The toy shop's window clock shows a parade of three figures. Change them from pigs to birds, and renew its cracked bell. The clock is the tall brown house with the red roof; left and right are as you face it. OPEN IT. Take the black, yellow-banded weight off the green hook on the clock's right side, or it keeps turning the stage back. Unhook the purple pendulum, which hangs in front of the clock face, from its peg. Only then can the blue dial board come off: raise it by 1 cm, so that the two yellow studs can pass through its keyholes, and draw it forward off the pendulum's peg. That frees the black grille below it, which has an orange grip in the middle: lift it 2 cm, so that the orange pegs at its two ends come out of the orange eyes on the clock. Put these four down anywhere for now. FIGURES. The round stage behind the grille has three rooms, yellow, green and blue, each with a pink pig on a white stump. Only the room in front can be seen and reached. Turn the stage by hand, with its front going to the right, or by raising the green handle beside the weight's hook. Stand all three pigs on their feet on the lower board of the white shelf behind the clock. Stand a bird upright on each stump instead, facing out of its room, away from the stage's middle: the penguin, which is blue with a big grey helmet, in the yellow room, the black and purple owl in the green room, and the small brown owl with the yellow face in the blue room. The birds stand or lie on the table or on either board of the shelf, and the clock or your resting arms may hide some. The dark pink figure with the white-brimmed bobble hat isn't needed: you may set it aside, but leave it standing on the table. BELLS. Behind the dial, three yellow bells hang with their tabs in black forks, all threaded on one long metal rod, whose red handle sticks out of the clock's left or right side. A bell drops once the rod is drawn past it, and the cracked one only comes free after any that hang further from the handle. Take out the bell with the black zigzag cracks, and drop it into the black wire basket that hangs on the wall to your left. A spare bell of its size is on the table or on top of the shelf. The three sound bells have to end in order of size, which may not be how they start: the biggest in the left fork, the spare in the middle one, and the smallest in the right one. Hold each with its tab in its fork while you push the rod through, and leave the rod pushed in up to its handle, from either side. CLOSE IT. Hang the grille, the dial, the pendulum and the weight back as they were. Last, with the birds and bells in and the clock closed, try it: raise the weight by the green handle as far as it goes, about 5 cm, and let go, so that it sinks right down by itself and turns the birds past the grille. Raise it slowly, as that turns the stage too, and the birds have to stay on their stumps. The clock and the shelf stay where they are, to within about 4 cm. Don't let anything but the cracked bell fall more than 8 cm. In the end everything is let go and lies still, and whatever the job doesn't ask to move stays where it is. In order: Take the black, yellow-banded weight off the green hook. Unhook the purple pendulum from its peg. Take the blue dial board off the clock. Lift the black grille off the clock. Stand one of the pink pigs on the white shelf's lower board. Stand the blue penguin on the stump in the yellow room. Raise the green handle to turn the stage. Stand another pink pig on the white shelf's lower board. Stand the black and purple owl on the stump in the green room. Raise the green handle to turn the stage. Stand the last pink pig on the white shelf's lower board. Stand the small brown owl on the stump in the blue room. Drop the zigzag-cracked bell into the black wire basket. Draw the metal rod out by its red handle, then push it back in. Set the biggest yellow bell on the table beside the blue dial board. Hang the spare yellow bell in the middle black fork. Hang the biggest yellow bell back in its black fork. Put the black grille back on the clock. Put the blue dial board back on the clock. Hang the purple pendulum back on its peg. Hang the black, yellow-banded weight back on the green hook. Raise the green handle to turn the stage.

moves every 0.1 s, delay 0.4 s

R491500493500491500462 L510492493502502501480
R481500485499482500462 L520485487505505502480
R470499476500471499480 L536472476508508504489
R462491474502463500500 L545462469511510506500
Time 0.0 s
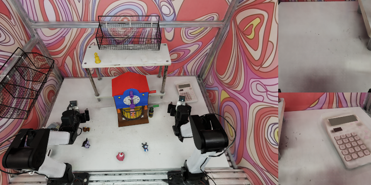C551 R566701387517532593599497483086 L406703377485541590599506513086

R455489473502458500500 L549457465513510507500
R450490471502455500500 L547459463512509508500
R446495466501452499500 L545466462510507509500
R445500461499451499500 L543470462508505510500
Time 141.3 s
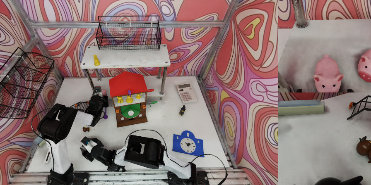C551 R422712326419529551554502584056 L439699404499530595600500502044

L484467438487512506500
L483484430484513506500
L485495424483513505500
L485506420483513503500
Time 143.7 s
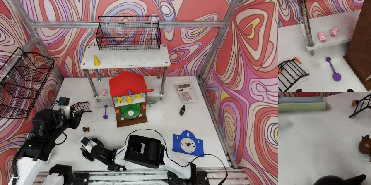C551 R422713326419531549552501585051 L425659349524541588597499474044

R500500500500500500492
hold
hold
hold
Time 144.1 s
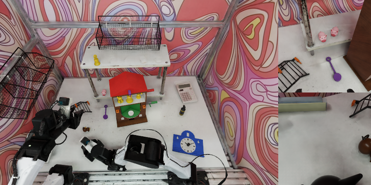C551 R423713326419531549552501585040 L425659349524541588597499474044

hold
R503492498
R507485496
R522478489500501500490
R537471482500502500490
R549459496500512501490
R552447510500520504490
R556441527499529506490
R562444536499534506490
R569454541498536503490
R575464545498537501490
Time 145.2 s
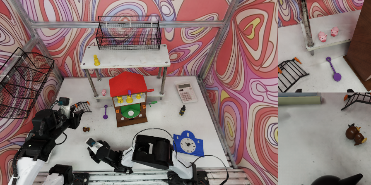C551 R434708324422534552555498583040 L425659349524541588597499474044

R581475545498537499490
R583481543498536498490
R583487541499534497490
R583489539499532497490
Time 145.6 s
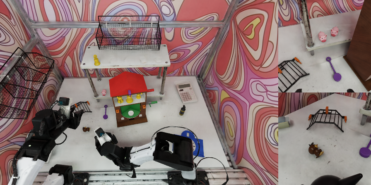C551 R449690333438530572576503564040 L425659349524541588597499474044

R572491532500527497490
R561492524500523497490
R539494511501515498490
R525496503501509499490
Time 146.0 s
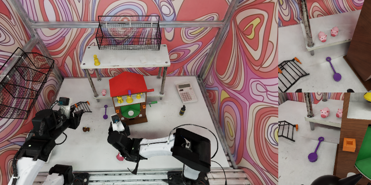C551 R471683347466531589594503535040 L425659349524541588597499474044

R515496498501505500490
R512495497501504501490
R511494497501503501490
R511494498501503501490
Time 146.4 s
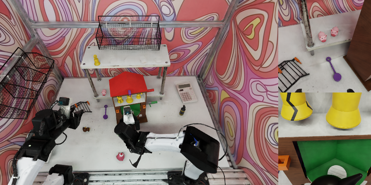C551 R486682356485533593599500516040 L425659349524541588597499474044

R509494498501503501490
R505496499
R503500500
hold
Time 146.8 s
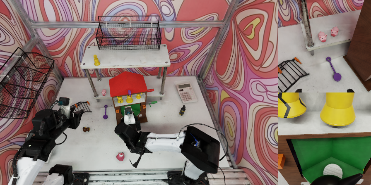C551 R488682356487533593599500514040 L425659349524541588597499474044

hold
hold
R498504508
R498507516
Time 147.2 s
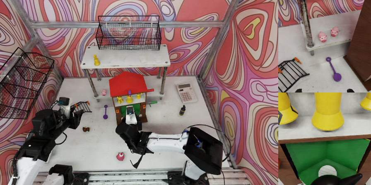C551 R490680355489532594599501512040 L425659349524540588597499474044

R497510524
R493514527
R488515527500496499490
R485511527501495500490
R484506521502495502490
R483502515502495503490
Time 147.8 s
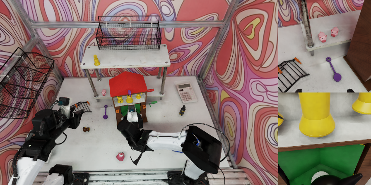C551 R492682360492532595600501508040 L425659349524540588597499474044

R484500509502495503490
R485501507501495503490
R487501506501496502490
R488500505501496501490
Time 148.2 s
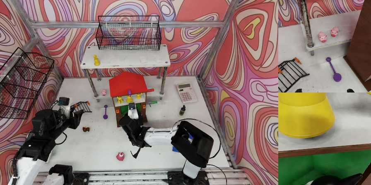C551 R493688367494533594600498507040 L425659349524540588597499474044

R489500505501497501490
R489501504500497501490
R490501504500497501490
R491501503500497500490
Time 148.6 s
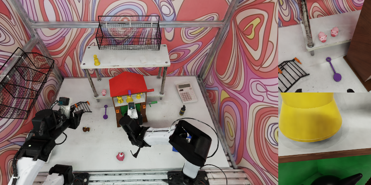C551 R491688367492532594600500509040 L425659349524540588597499474044

R494501502
R496501501
hold
hold
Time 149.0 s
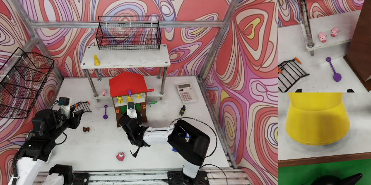C551 R490688368490531595600501510040 L425659349524540588597499474044

hold
hold
hold
R501501500500500500517
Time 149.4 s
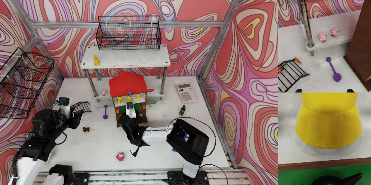C551 R488688368489531594599501512040 L425659349524540588597499474044

R501500500500500500517
R501500500500500500513
hold
hold
hold
